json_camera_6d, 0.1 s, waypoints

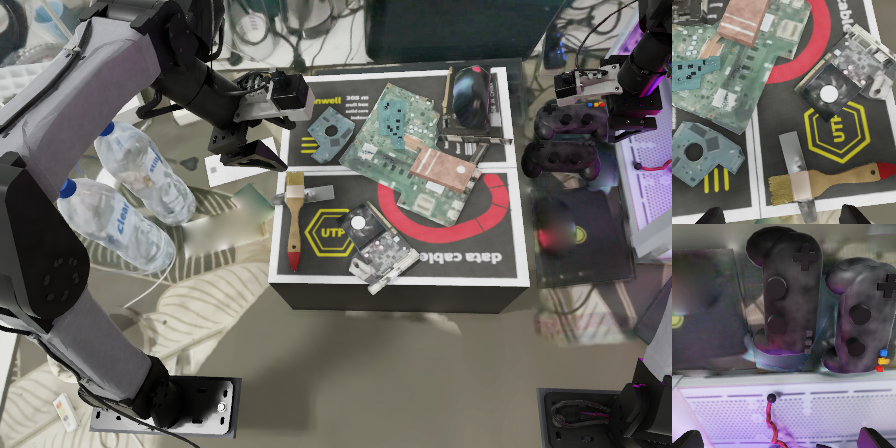R 464 -184 810, 10 37 92, 9 -93 36, 84. L -72 -109 654, 66 36 66, -15 92 -35, 64. Camera 701, -10 -36 -93
{"right": {"position": [0.464, -0.184, 0.810], "rotation": [-0.990, -0.051, 0.128, 0.095, -0.928, 0.361], "gripper": 0.084}, "left": {"position": [-0.072, -0.109, 0.654], "rotation": [0.738, -0.131, -0.662, -0.151, 0.924, -0.352], "gripper": 0.064}}

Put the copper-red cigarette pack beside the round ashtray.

{"right": {"position": [0.464, -0.184, 0.813], "rotation": [-0.989, -0.061, 0.136, 0.107, -0.925, 0.364], "gripper": 0.085}, "left": {"position": [-0.042, -0.119, 0.661], "rotation": [0.705, -0.095, -0.703, -0.225, 0.910, -0.348], "gripper": 0.065}}
